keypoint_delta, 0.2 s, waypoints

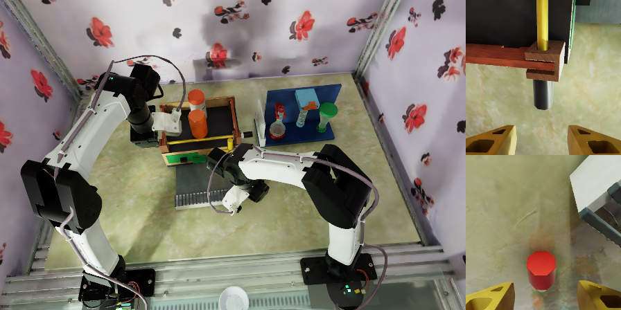R 53 803 370, 25 94 24, -73 2 68, 38. L -253 660 470, -8 98 20, 12 21 -97, 32. Camera 841, -2 85 52, 100 2 0

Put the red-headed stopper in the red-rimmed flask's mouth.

R502515504502500498496498505 L501501501502500497501498505
